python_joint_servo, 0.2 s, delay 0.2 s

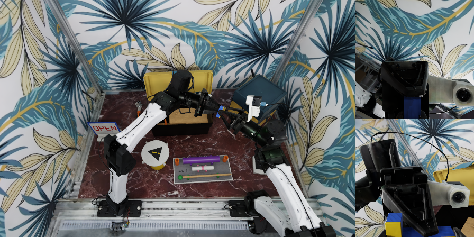R joints 9 49 46 13 -41 38, 279 -149 393, 64 76 11, 68 -49 -54, 55. L joints -41 113 119 -26 63 -102, 291 -137 390, -27 -95 -16, 47 -27 84, 12. Camera -146 11 974, 56 2 -83, 0 -100 -2
right.servo_j([0.152, 0.858, 0.797, 0.224, -0.709, 0.658])
right.gripper.move(0.055)
left.servo_j([-0.707, 1.978, 2.071, -0.448, 1.107, -1.787])
left.gripper.move(0.012)

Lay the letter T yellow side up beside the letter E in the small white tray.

right.servo_j([0.154, 0.859, 0.796, 0.223, -0.714, 0.657])
right.gripper.move(0.048)
left.servo_j([-0.705, 1.976, 2.069, -0.448, 1.107, -1.786])
left.gripper.move(0.024)
